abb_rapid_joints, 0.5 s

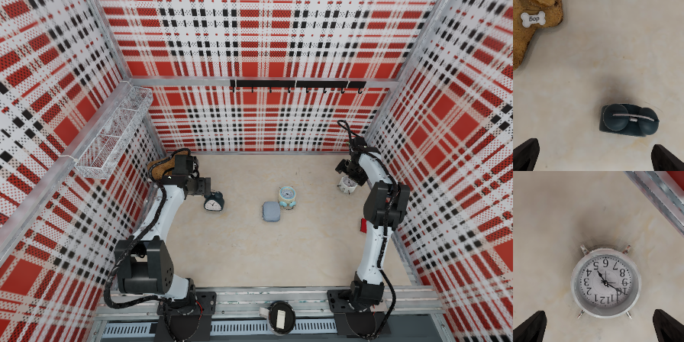R joints -8 130 117 -60 11 36, 503 -403 93, 25 -23 -94, -70 -71 -2, 92. L joints 0 85 71 -42 -1 0, 388 302 179, 57 0 -82, 0 -100 0, 91. Camera -123 76 888, 64 -2 -77, -2 -100 2
T_ROB_R: MoveAbsJ [-7.9,130.2,117.0,-60.2,11.1,35.6], vmax, fine, tool0;
T_ROB_R: g_MoveTo 92.2;
T_ROB_L: MoveAbsJ [-0.4,84.9,71.4,-41.6,-0.6,-0.4], vmax, fine, tool0;
T_ROB_L: g_MoveTo 91.1;

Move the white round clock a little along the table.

T_ROB_R: MoveAbsJ [-8.1,130.6,116.8,-60.8,11.9,35.7], vmax, fine, tool0;
T_ROB_L: g_MoveTo 92.2;
